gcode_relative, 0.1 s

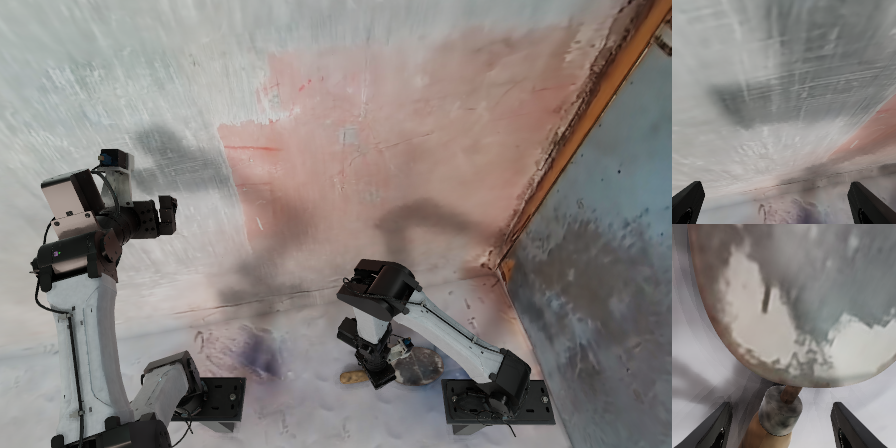R 127 -88 20, -12 -4 -99, -87 -48 12, 66. L 275 362 605, 82 2 -57, 2 -100 0, 95. Camera -176 3 1190, 57 2 -82, 1 -100 -1

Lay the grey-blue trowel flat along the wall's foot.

T1 G91 G1 X-0.1 Y-0.2 Z-0.3 A0.0 B0.0 C0.0 S66.5
